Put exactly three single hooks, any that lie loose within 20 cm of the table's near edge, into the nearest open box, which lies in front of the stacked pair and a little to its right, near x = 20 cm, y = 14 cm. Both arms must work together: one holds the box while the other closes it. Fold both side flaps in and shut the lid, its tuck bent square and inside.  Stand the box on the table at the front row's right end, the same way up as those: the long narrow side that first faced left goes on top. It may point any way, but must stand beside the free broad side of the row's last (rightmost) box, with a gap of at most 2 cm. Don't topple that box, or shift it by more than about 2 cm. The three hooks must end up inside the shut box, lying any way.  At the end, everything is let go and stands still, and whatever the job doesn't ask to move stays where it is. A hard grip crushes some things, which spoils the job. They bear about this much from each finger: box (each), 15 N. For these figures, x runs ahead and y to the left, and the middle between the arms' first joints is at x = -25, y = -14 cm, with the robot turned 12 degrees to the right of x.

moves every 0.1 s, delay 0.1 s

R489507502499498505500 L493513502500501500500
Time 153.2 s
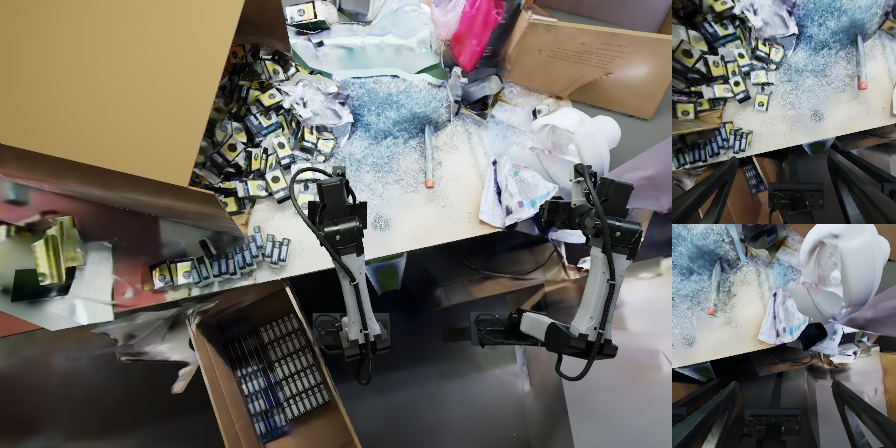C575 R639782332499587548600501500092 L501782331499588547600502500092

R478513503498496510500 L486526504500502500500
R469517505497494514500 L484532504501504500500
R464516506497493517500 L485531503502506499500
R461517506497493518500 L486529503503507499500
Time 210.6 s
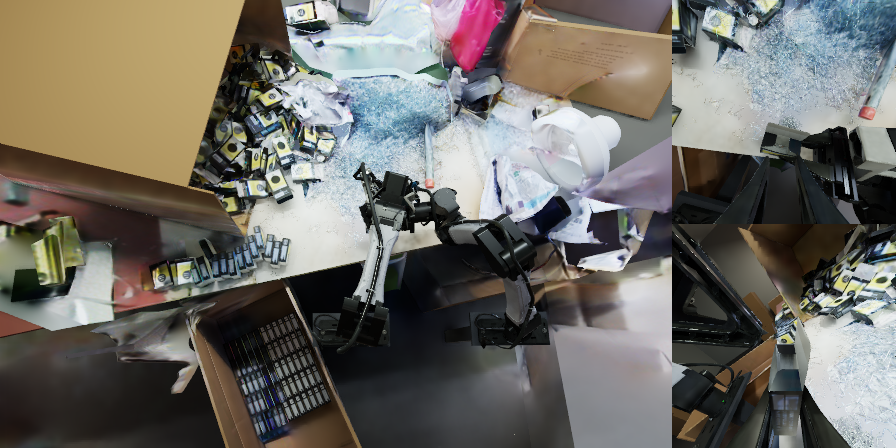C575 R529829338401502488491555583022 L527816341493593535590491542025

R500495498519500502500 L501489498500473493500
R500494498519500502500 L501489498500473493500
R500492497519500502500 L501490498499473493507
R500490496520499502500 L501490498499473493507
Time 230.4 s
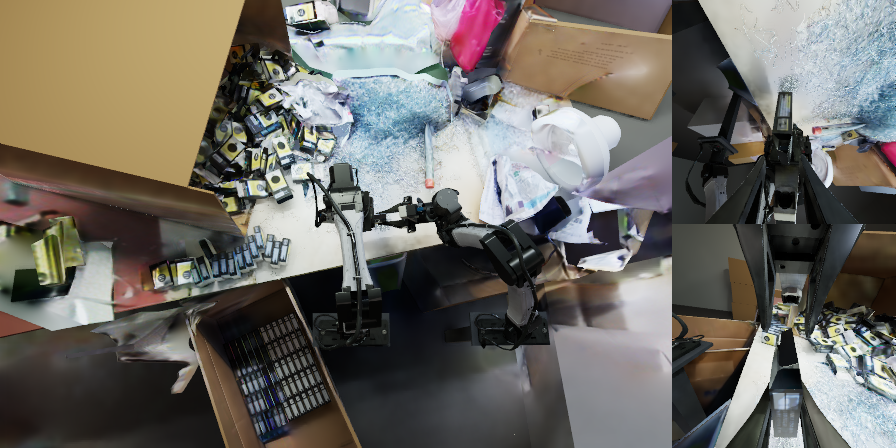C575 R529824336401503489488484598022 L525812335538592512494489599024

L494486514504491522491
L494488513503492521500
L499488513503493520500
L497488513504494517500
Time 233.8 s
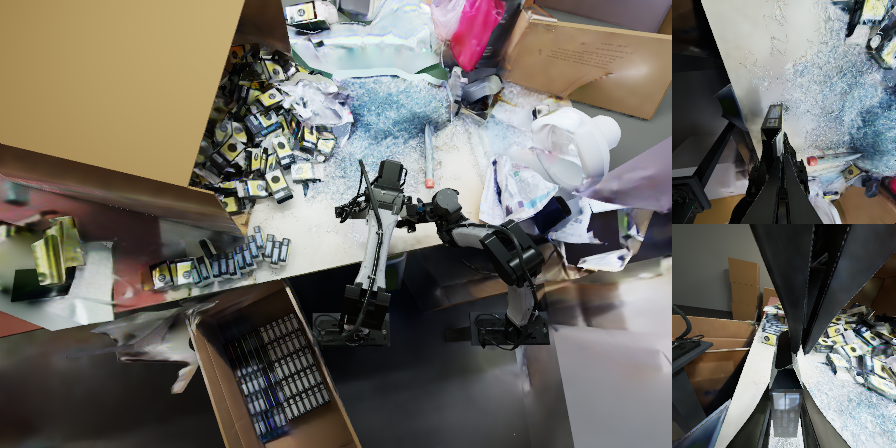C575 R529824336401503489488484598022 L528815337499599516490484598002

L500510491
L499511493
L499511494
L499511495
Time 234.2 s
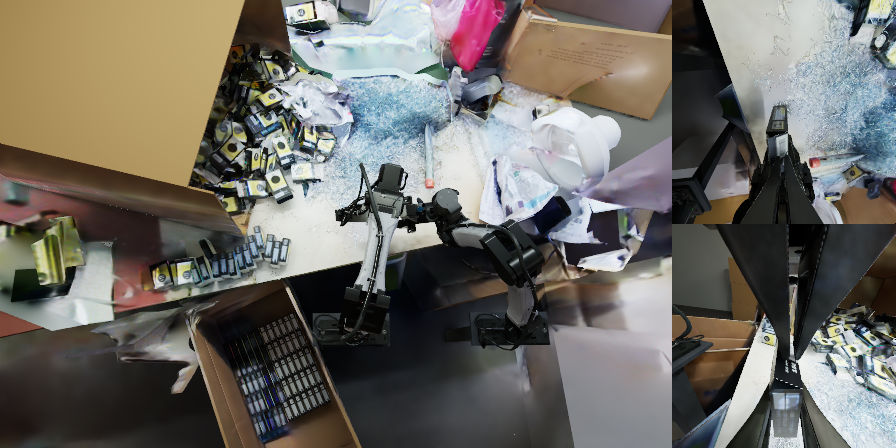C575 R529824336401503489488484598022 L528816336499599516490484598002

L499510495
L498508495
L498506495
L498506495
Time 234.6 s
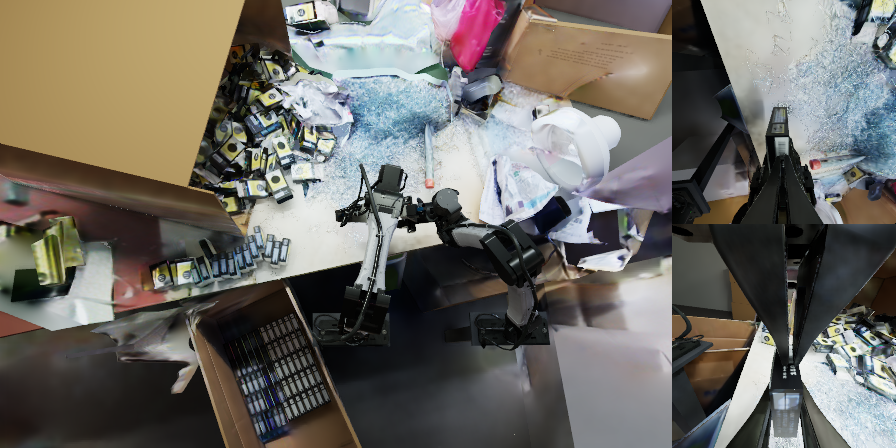C575 R529824337401503489489484598022 L528818336499599517490483598002

L499506495
L499506495
L498506495
L499505496
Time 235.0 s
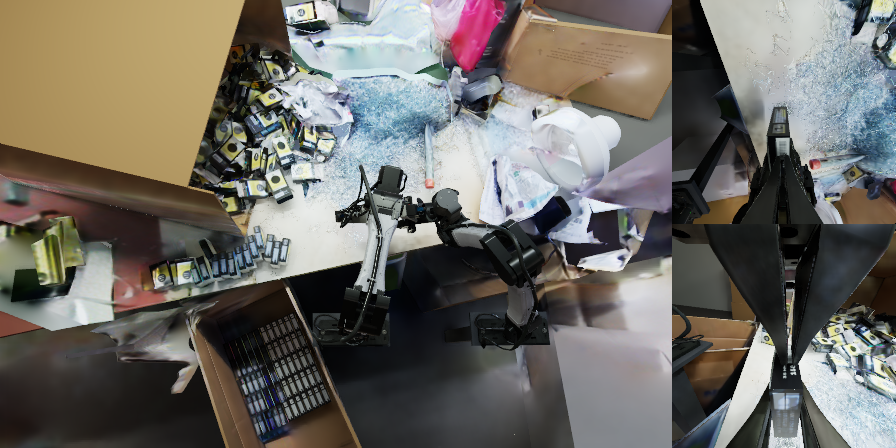C575 R529824336401503489489484598022 L528818336499598517490482598002

L499505497
R499498501 L499504498
R499498501 L499504498
R499498501 L499504498
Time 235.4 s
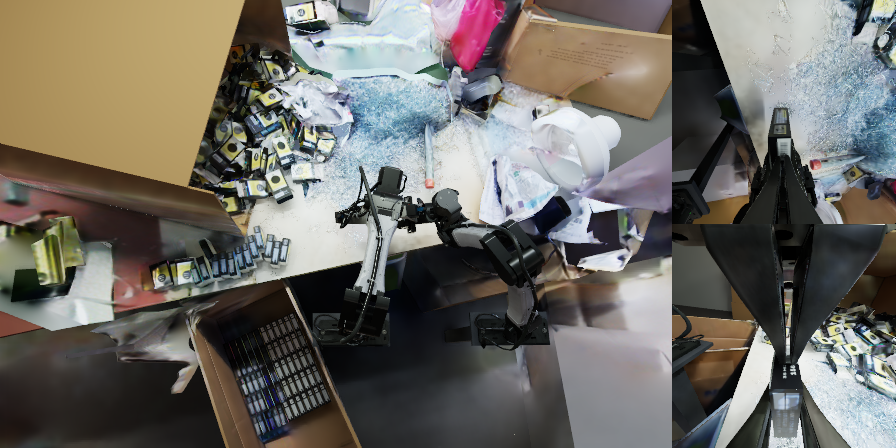C575 R529825336401503489489485598022 L528818336499598518490482598002

R500498501 L499503498
R500498501 L500503498
R499498501 L500503499
R499498501 L496495498500501493500
R499498501 L492488496500502485500
R500498501 L490488496501504479500
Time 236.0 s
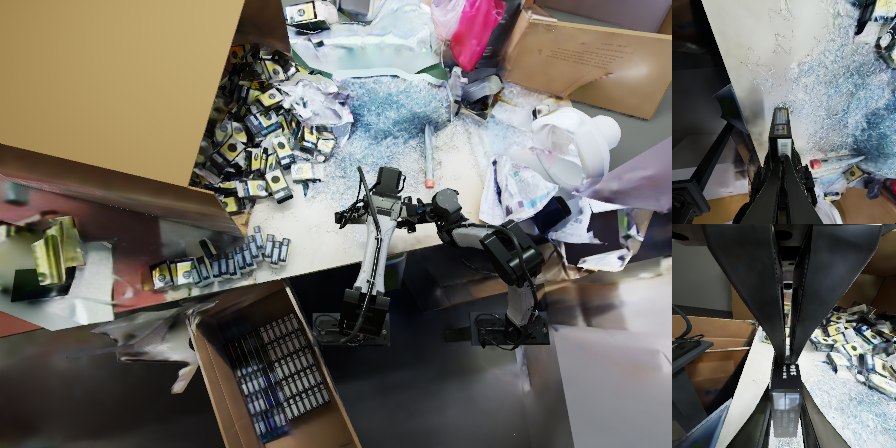C575 R529825336401503489489485598022 L527818335502599517488484598002

L491489498504507476500
L495490499506510473540
L497490500507511472540
L499489502509511472530
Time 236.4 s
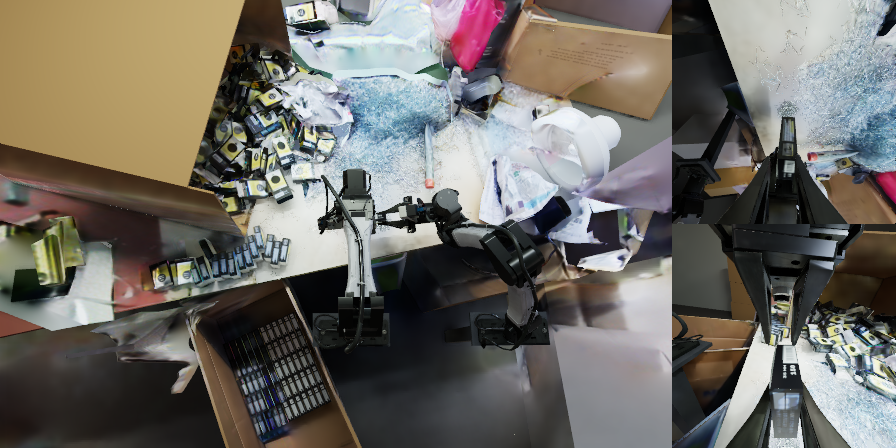C575 R529824337401503489489484598022 L520819333523596515484489598032

L500489503510511472513
L501492504510511472506
L502495505509511471500
L504499507509510471500
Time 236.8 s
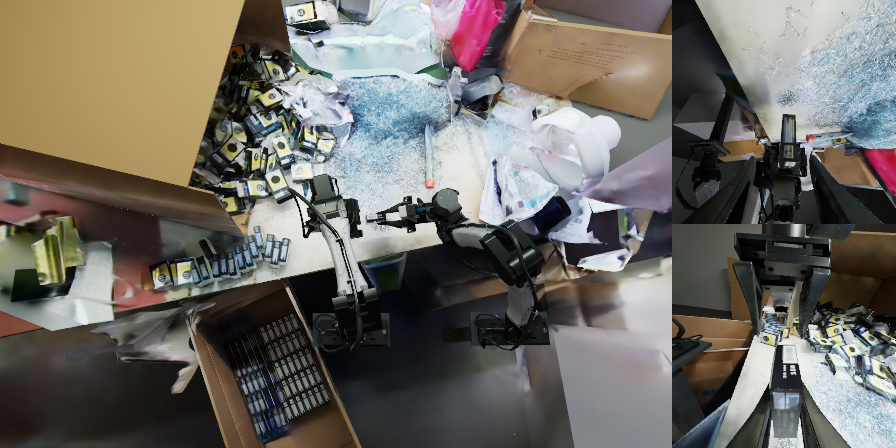C575 R529824337401502489489484598022 L516819332547587517485489598054

L505500509511509471500
L506500510511508473500
L506499510512506476500
L505498511512505480500
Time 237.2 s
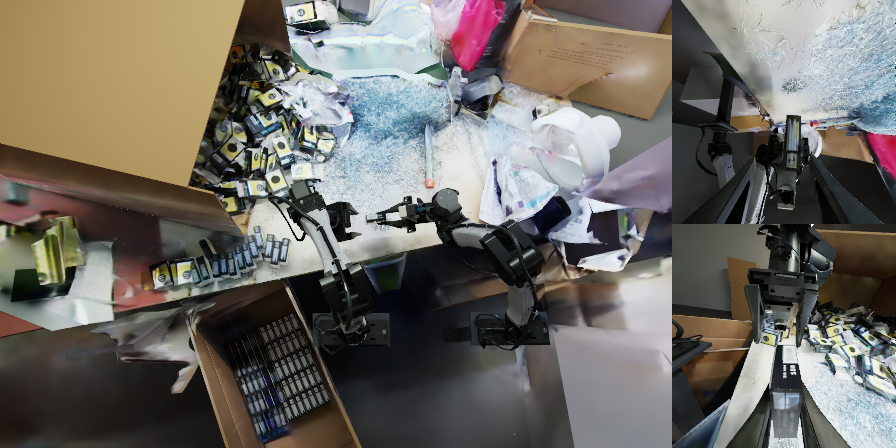C575 R529824337401502489489484598022 L516823332569570514488492599054

L504494510511503486500
L502494510510502487500
L501495509508502487500
L499499509508502485500
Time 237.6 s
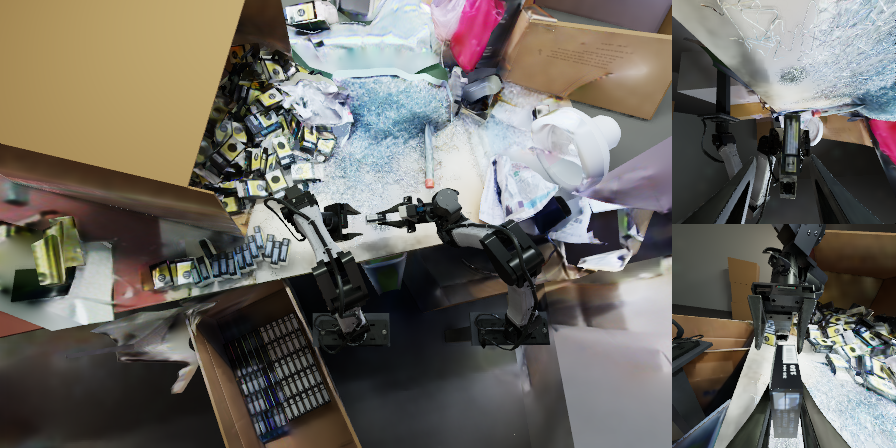C575 R529824337401502489489484598022 L517824332579559514490490599054

L498500511509501486500
L498496512510500490500
L498492512509500494500
L498491511508499497500
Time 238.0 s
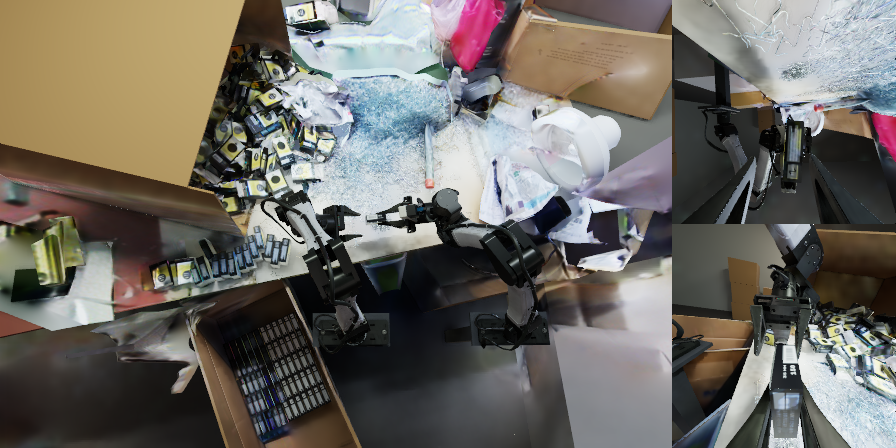C575 R529824336401503489489484598022 L517827332586549513491490599054

L497492511507499498500
L497492511506498498500
L497493511506498498500
L497493510505498499500
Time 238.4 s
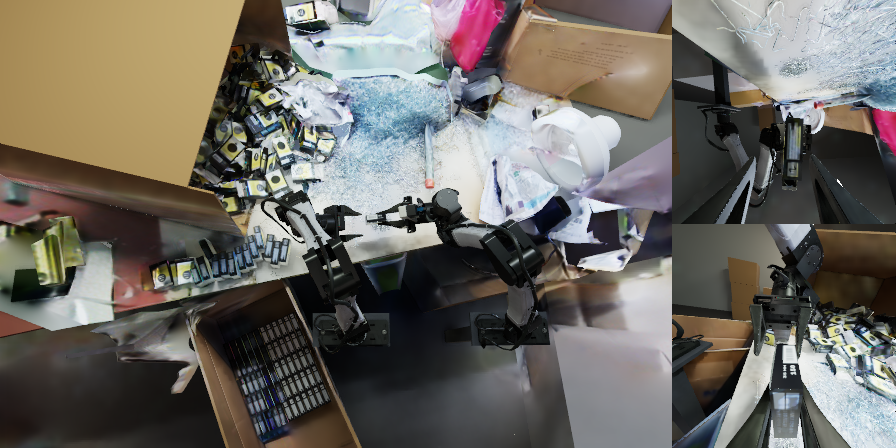C575 R529824336401503489489484598022 L518826333587548514491488599054

L497495508504499499500
L497497506
L498499503
hold
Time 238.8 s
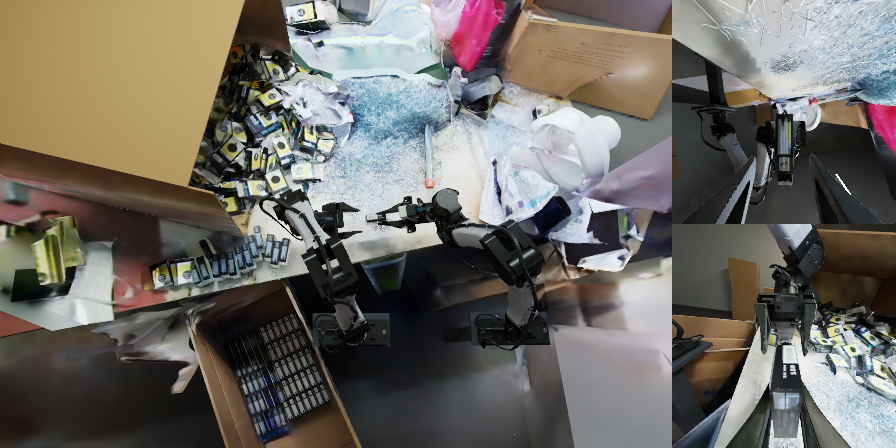C575 R529824336401503489489484598022 L517825335587546517489484598054

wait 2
L506502501
L510504502
L513505502
L513504498
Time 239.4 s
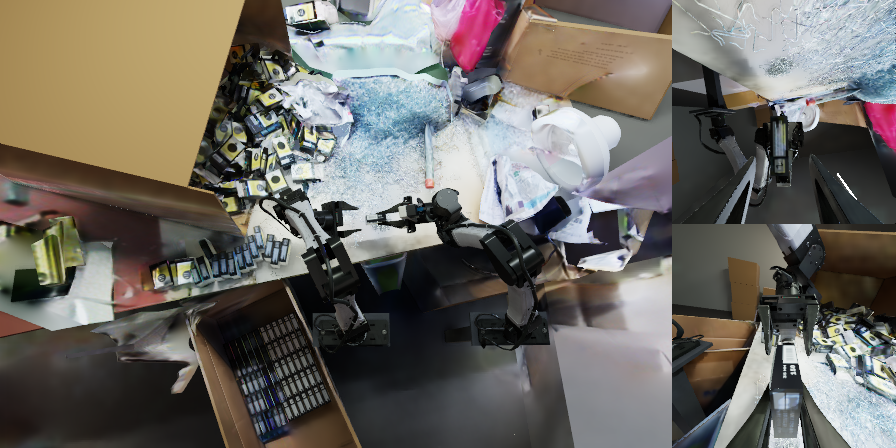C575 R529824336401503489489484598022 L517825337587546519489481598054

L514503495497500499500
L513503495
L515503495
L515502496
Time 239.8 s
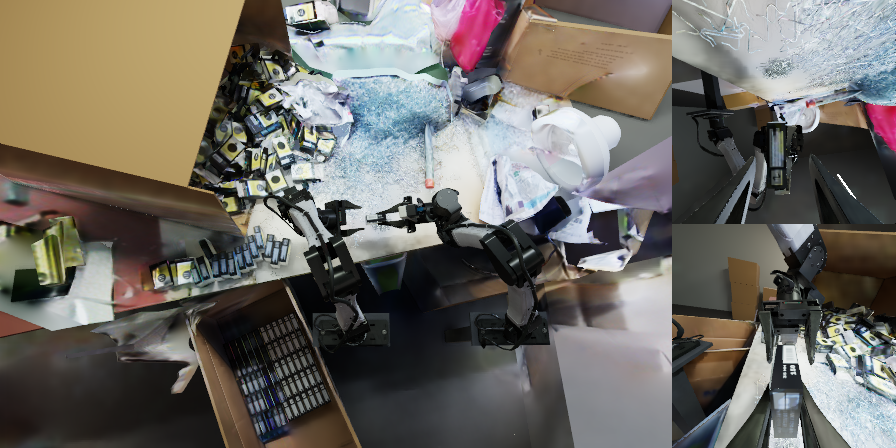C575 R529824336401503489489484598022 L519827337587546518489482598054

L515500496
L513499495
L510497494
L508497493
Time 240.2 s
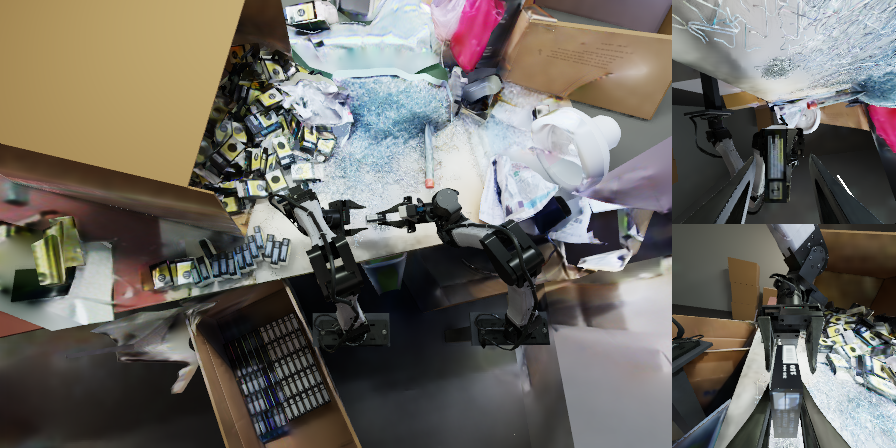C575 R529824336401503489489484598022 L521828338587546518489483598054

L507497493499500500466
L507497494499500500466
L507497494500500500484
L506497496
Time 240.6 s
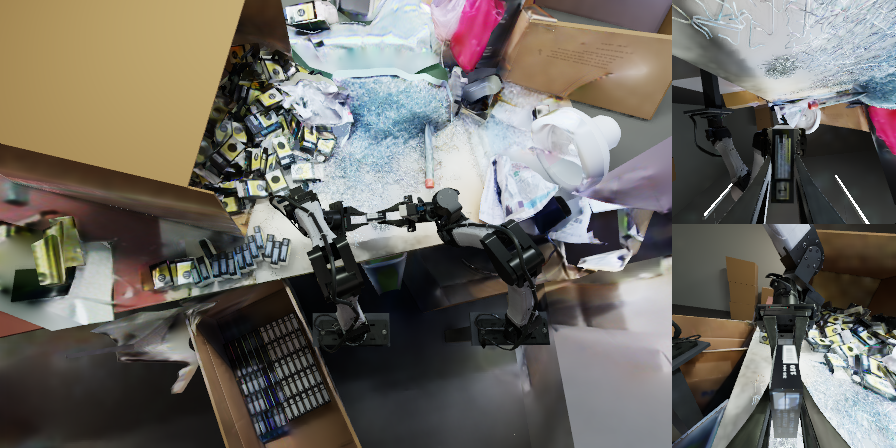C575 R529824337401502490490483598022 L522828337587546518489484598022

L505497497
L505498498
L504498499
L504499499
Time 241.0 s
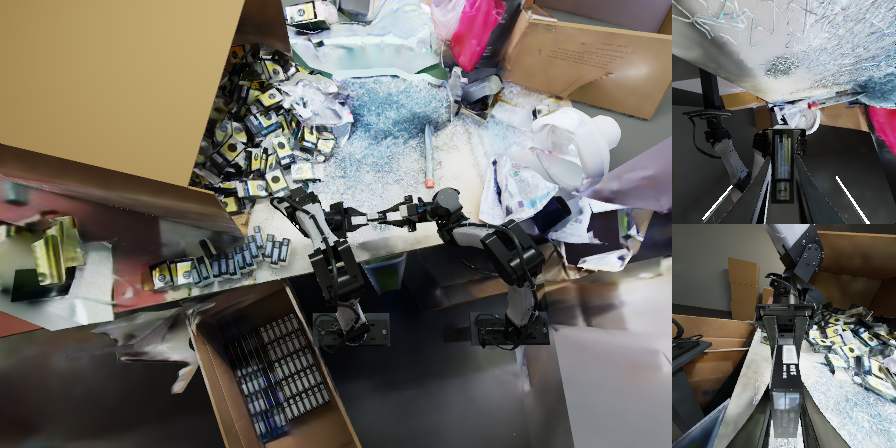C575 R530824337401502489489483598022 L522828337586547519488483598022

L504499499
L503499499
L503499499
R499501500 L503499499
L503499499
R498501500 L503499499
R498501500500500500518 L503499499
R499501500500500500518 L503499499
R499501500500500500509
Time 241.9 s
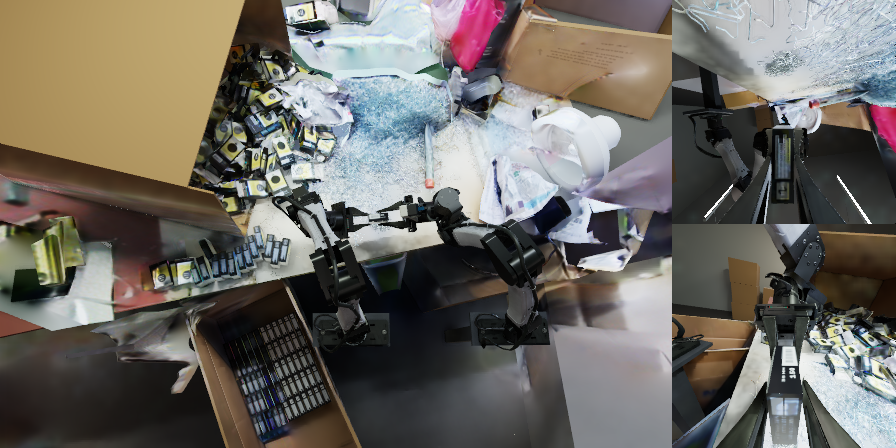C575 R530824337401502489489483598035 L524827337587546518489483598022

L495501500
L495502500
L496502500
R514501502 L497502500
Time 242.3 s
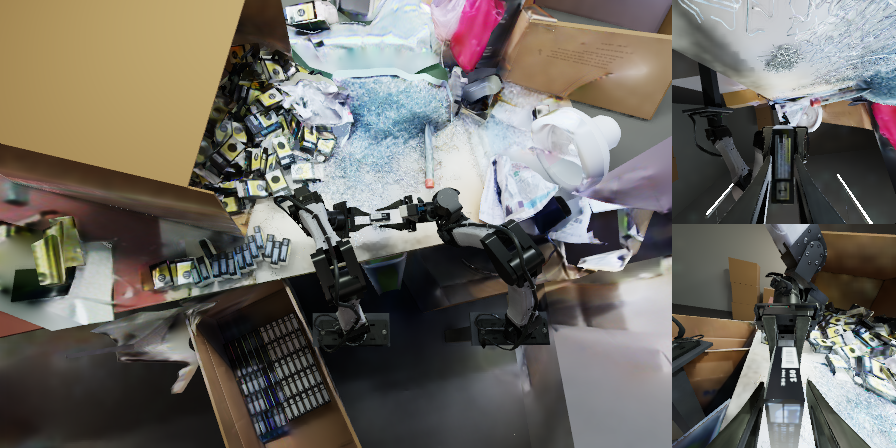C575 R530824337401502488488483598039 L525827337587545517489483598022

R529501504 L497502500
R542501504 L486502497504505506500
R551499504 L476502495508510511500
R537497499 L468503497514514517500
R522497497 L466508498517517520500
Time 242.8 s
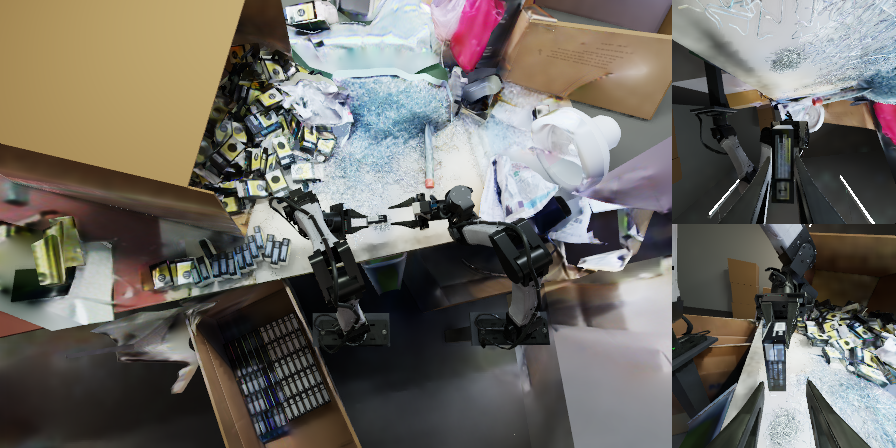C575 R540824339401502490490485598040 L521825334586548516493481598022

R510499493 L469510496517519521500
R507500494 L471511495516519520500
R507500495 L472511494516519520500
R506500497 L473510493516519520500
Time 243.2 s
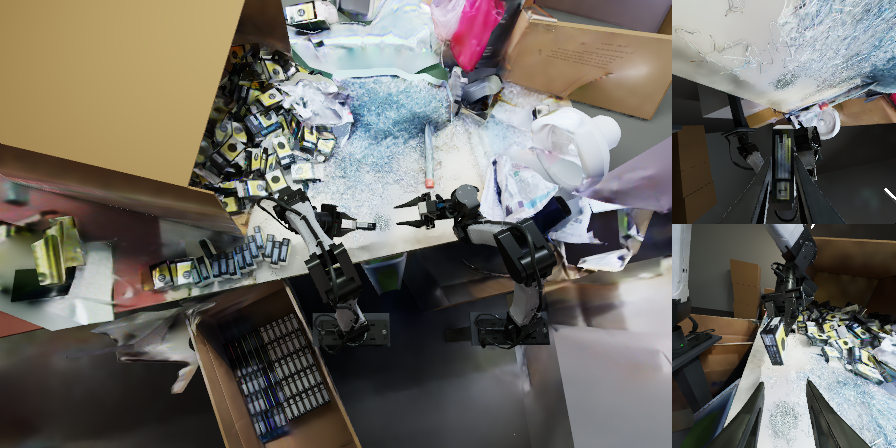C575 R542824338401502488488484598040 L512827332579561512513466593022

R505500500 L473508494516519521500
R503500500 L473505495518519522500
L472503496519519523500
L472503495518519522500
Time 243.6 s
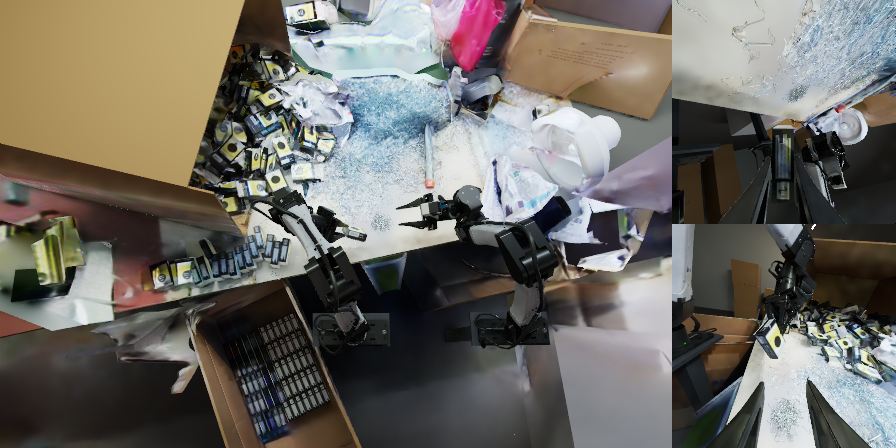C575 R544824338401502488488484598040 L506829329569572509534457583022

L473504494516519522500
L473507492515519521500
L474507490515519521500
L474508490514518520500
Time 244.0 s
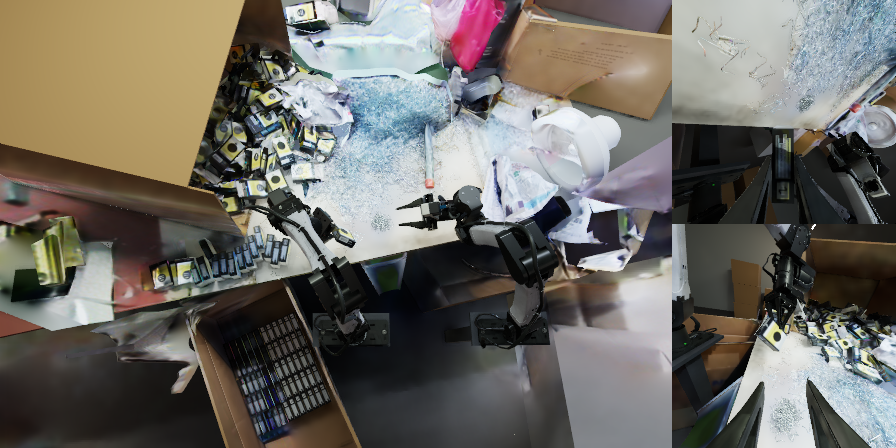C575 R544824338401502488488483598040 L499830328555582512556452567022

L475507490514519520500
L475506490514519520500
L475506490514519521500
L475506491514519521500
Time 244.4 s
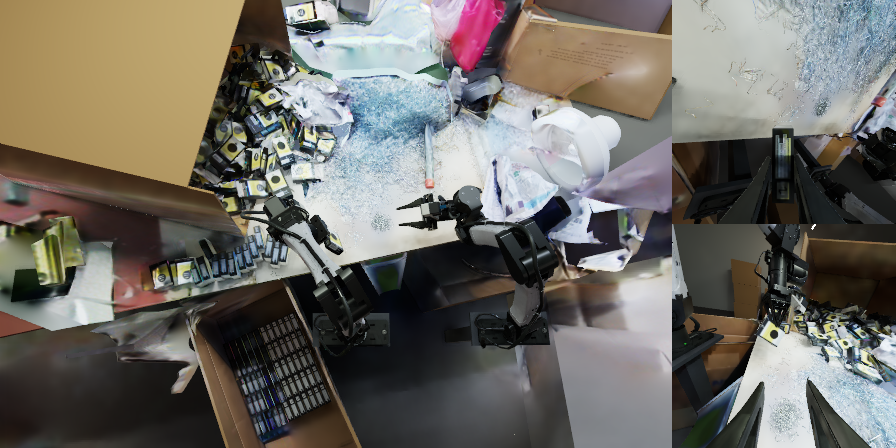C575 R544824338401502488488483598040 L492831325542589518575454549022

L476505491513518520500
L476505491512518520500
L476505491513518520500
L476505491513519520500
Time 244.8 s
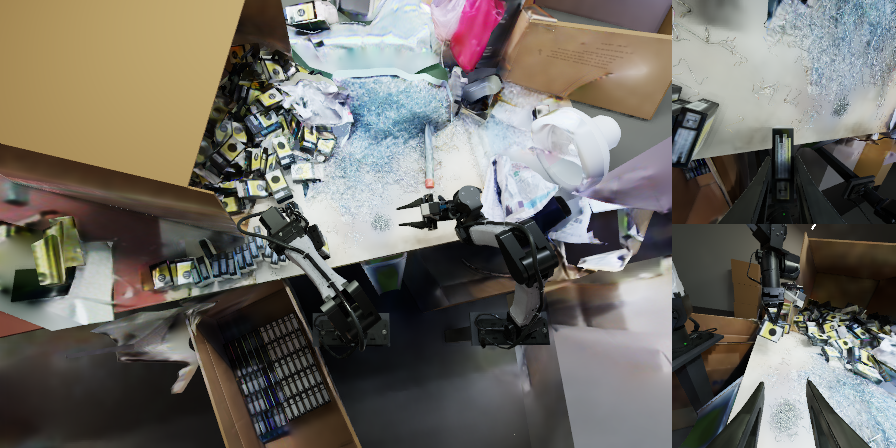C575 R544824338401502488488483598040 L485833322528592527589464529022

L477505491513519520500
L477505492512519520500
L478509494512519520500
L480512496511518518500
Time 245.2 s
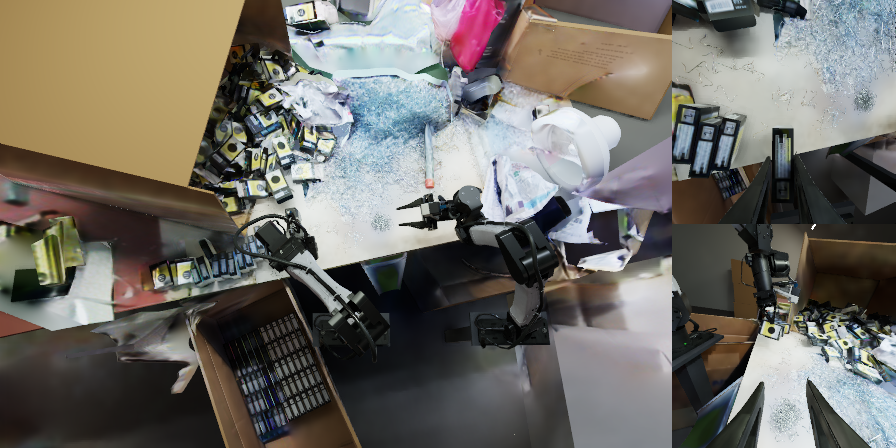C575 R544824338401502488488483598040 L478834320516591538597479510022

L486511497508515514500
L491509500506512510500
L493507502506510508500
L493507503506508507500
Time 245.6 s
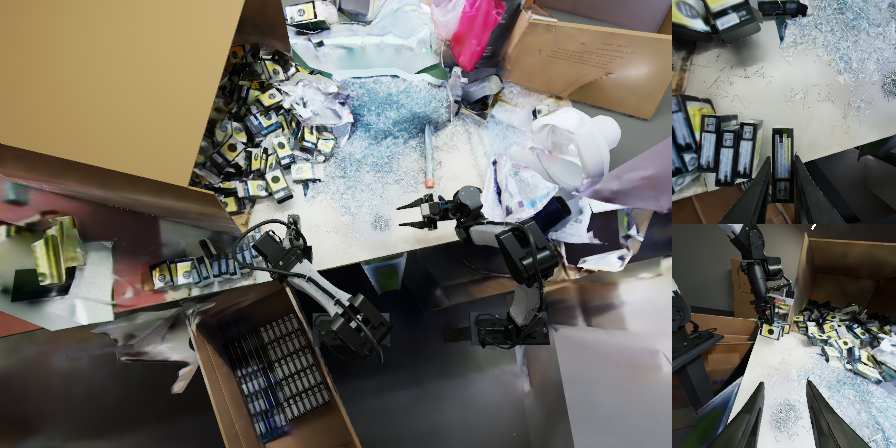C575 R544824338401502488488483598040 L473838318509589544600492496022

L494507503506507506500
L495506503505506505500
L496506503505506505500
L495506503505506505500
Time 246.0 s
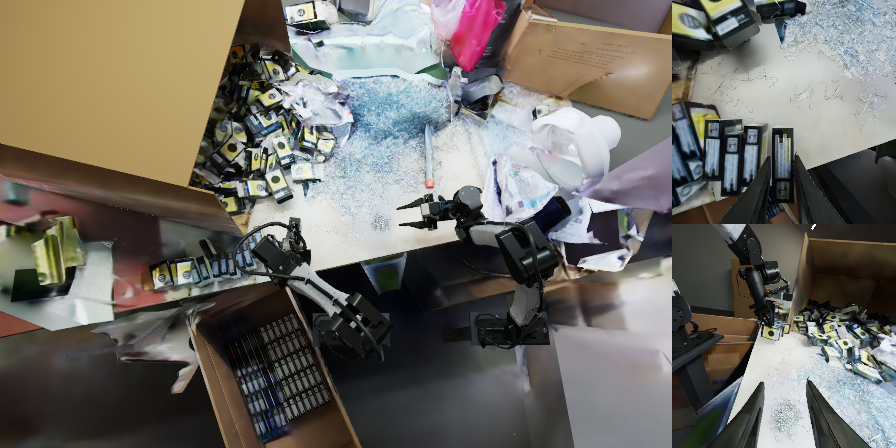C575 R544824338401502488488483598040 L472841318506588548599498489022

L496505503504504504500
L498502503503503502500
L499501503
L498500503
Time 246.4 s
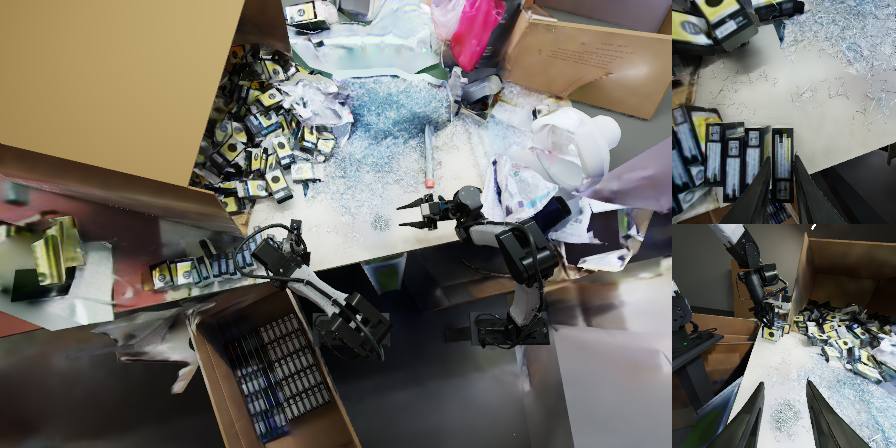C575 R544824338401502488488483598040 L471843318505587550599502486022

L498500503
L498500503
L499501502
hold
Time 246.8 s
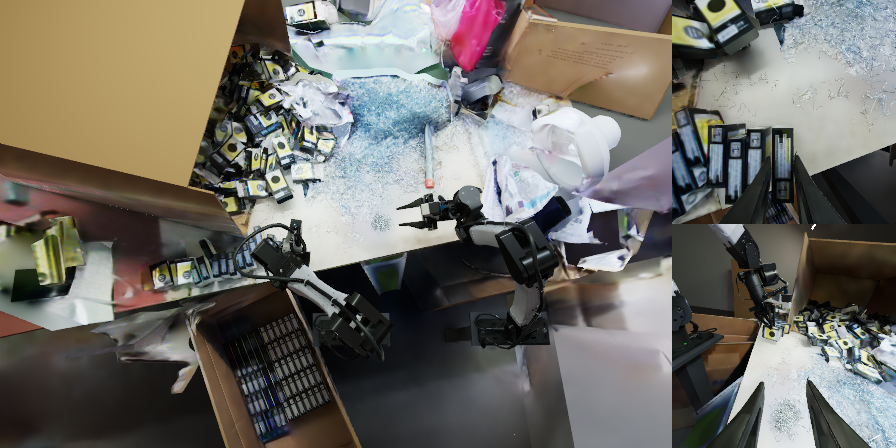C575 R544824338401502488488483598040 L470842319505586551599503485022

hold
hold
hold
hold
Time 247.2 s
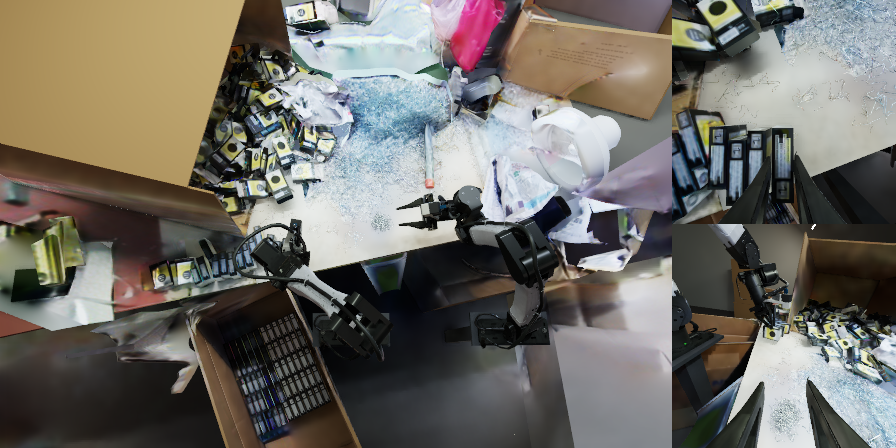C575 R544824338401502488488483598040 L470842319505586551599503485022

hold
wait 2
L500504499498499498500
L501508498496499497500
L502510497496499496500
